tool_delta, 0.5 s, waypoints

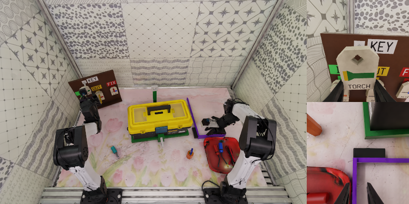R 307 830 428, -54 84 -6, -8 2 100, 28. L -404 679 603, -41 1 91, 91 -3 41, 46. Camera 895, -2 78 62, 100 2 0

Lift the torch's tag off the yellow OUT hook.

R500500500500500500499 L489501520499496503454
